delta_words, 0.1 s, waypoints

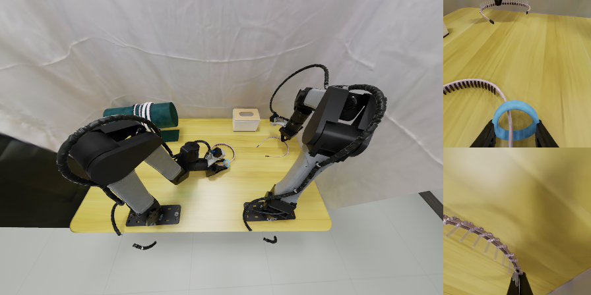R 328 511 391, -1 100 -2, 79 2 62, 3. L 17 540 263, 90 38 21, 23 -1 -97, 40. Camera 569, 1 83 55, 100 -1 0

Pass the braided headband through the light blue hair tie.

R up 3 tipright 1 close 3 L left 1 down 1 tipaway 0 close 40
